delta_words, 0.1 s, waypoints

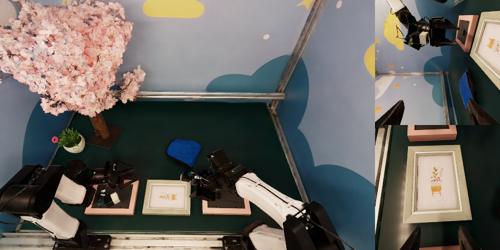R 26 777 312, -65 75 6, 9 -1 100, 48. L -204 711 350, 99 0 10, 0 100 -1, 83. Camera 868, 0 77 64, 100 0 0

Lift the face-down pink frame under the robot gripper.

R right 38 up 3 away 6 tipnear 1 ccw 4 open 1 L down 1 away 1 tipaway 0 open 1
